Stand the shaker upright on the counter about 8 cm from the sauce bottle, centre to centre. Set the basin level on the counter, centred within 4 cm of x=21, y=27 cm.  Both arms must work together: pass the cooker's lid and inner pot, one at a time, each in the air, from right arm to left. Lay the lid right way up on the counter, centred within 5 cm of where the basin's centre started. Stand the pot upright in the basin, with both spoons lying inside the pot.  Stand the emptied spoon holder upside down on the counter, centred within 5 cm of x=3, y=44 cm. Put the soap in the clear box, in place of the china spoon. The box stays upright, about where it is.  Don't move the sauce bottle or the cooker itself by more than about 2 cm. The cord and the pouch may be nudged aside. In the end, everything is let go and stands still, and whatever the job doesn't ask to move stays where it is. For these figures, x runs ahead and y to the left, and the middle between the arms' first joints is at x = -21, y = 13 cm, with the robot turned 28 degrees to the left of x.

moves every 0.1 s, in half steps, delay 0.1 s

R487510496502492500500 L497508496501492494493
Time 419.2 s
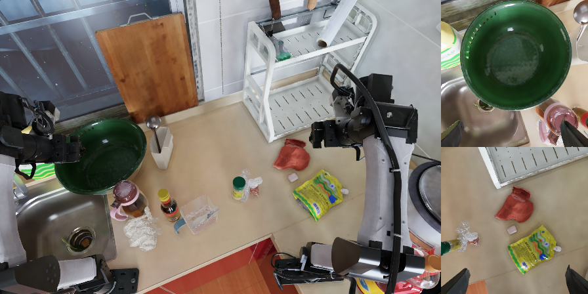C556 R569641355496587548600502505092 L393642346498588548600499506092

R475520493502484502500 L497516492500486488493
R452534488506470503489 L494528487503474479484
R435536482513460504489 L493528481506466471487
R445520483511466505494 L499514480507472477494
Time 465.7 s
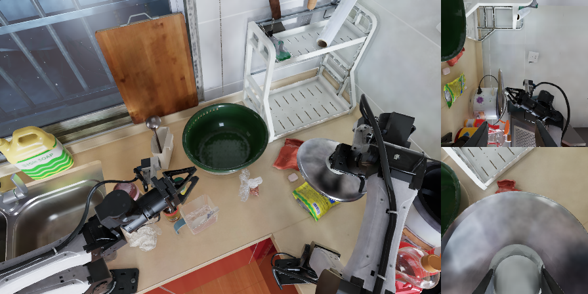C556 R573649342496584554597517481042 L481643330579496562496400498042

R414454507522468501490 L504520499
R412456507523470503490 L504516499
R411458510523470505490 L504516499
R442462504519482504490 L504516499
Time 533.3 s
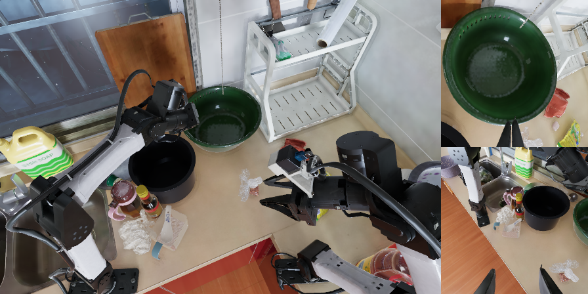C556 R518617305418551525532506595040 L477656386539567563586450499000

R500530534510494487500 L465504476498504502511
R498546549516488480505 L441510463499506504527
R497554551517482476505 L424512456499508508520
R496552549521480477500 L426514455499512510510
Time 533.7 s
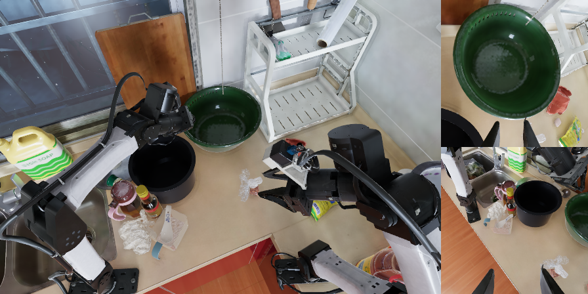C556 R518623314423557528533499594044 L470656382539568562587450500030

R498550549523478477500 L427520453499514510515
R499548551527480476500 L427526451498514512515
R501546550527480476500 L429528451496514513508
R503552554527482474506 L429528449496516513500
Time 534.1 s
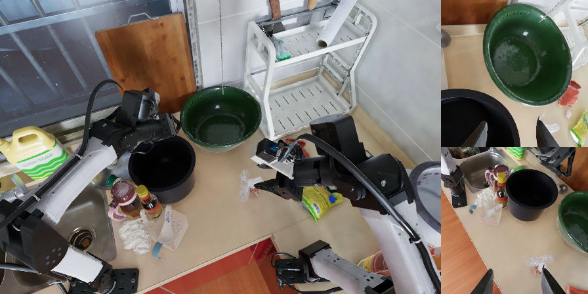C556 R517631323428563527524486596044 L457657377538569561588453497045

R506554558527484472506 L428530447496516513500
R508554558525486473500 L433532448496516513500
R508554559524486471500 L433530448496516513500
R510552559524486471500 L430532447494516513500
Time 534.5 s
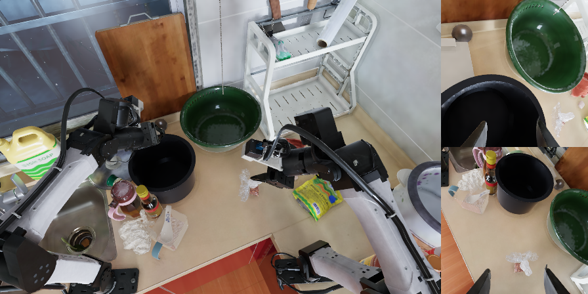C556 R517638332433568529516475595050 L446659371537571560590457495045

R510552557525486473500 L433532448493516511500
R510556557522486471500 L435530448495518511500
R510556557522486471500 L434532446495518511500
R510554557522486471500 L438532446495520511500
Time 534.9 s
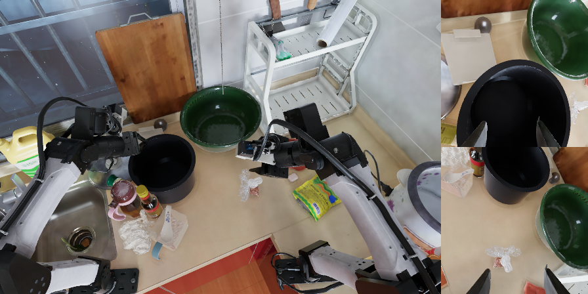C556 R516647343441573534505461592050 L431662363535575557592462493045

R510558559522486469500 L447528452497520508500
R510560561524486469500 L456526457497518508500
R511556555520486469500 L467526462497516506500
R511558553520486469500 L478524469497516504500
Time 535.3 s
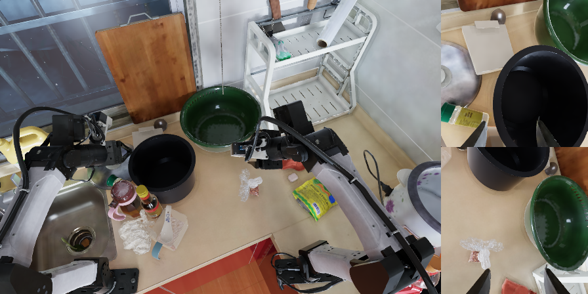C556 R516656354449576540494451587050 L421663358534576555594466489045

R510558559522486469500 L484522472496514503500
R511556553520486469500 L491522475496512503500
R511560553518486467500 L497520478496510501500
R511556553520486469500 L502518484494508501500
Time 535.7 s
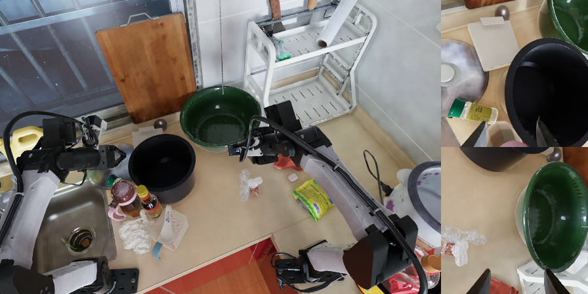C556 R516663363455577545484443581050 L419664356534577554594468486045

R510554549518486469500 L504518485494506499500
R510542529511490476500 L504518485494504499500
R509534523509490479500 L502518488494504499500
R507528523510492483500 L502518488494504499500
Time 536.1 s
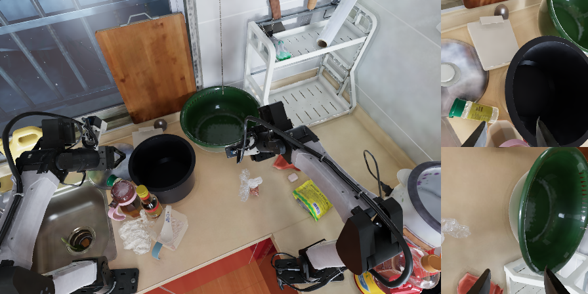C556 R517670371462577550473439574050 L419664356535577554594468485045

R505530524508492483500 L504518487494504499500
R506532517506492483500 L502518488494504499500
R506528513504494485500 L502518488494504499500
R506524511504494487500 L502518488494504499500
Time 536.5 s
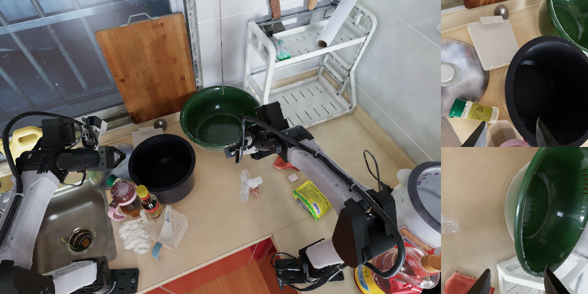C556 R517673375465577553468437571050 L419664356535577554594468485045

R504522512505494489500 L502518488494504499500
R503522510505494489500 L502518488494504499500
R505522509502494488500 L503516490496504499500
R505520505501496490500 L503516490496502499500
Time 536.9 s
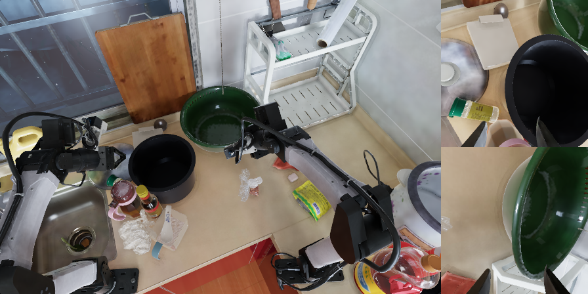C556 R517675377466577554465436568050 L419664355535577554594468484045

R504514503501496492500 L503514490494502499500
R504508501501498494500 L503512492
R502508500 L503510492
R502508500 L503510494
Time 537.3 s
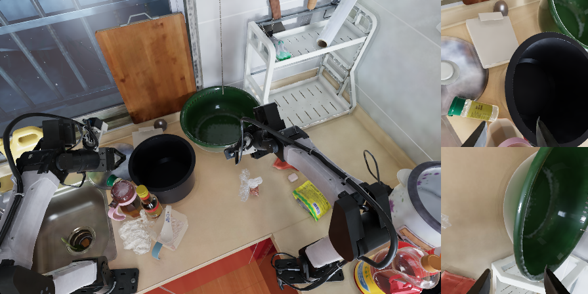C556 R517676378467577554463436568050 L419665355535577553594468485045

R502508498 L503510494
R502508498 L503510494
R502508498 L503510494
R502508498 L503510494
R502508498 L503508494
R500508498 L501508494
R500506498 L501506496
R500504498 L502506498
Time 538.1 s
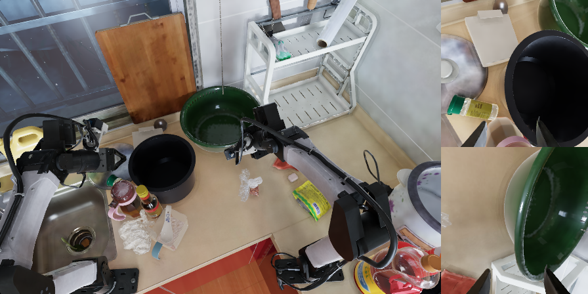C556 R518676378468577554462437568050 L419665354535578552593468485045

L502506498
L502506498
L502506498
L502506498
L502504498
hold
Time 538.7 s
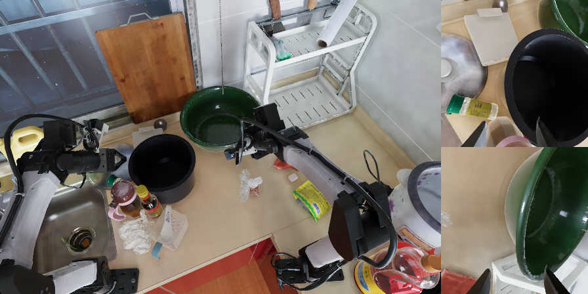C556 R518676378468578554462437568050 L419666354536578551593468485045

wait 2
R497510508 L505510505
R494518515 L510520513
R488534528 L515534524
R484544534 L521548534
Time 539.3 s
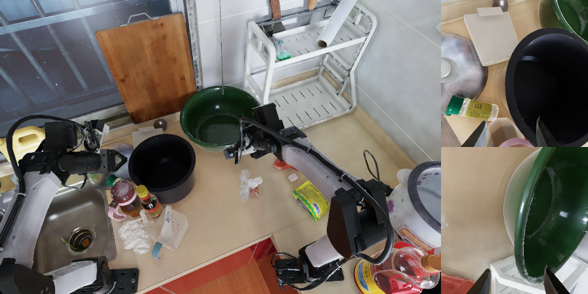C556 R517678380468577555462437567050 L419668355536577552593468484045

R483546537 L525560535
R484542532 L523562533494496501500
R489522522 L513544522494494501500
R490510517 L511540521494494501500
